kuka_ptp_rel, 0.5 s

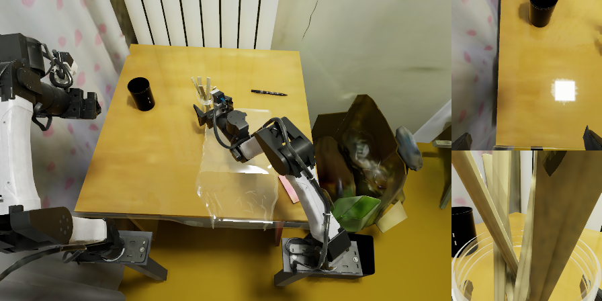R joints 37 142 77 68 0 0, 504 66 93, 80 60 6, 60 -80 0, 92. L joints 13 77 99 -84 6 11, 275 360 309, 49 2 -87, 2 -100 -1, 92. Camera -147 -31 841, 51 2 -86, 5 -100 0

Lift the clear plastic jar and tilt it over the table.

R: PTP_REL {A1 -0.02, A2 -0.01, A3 0.03, A4 -0.09, A5 -0.02, A6 0.00}
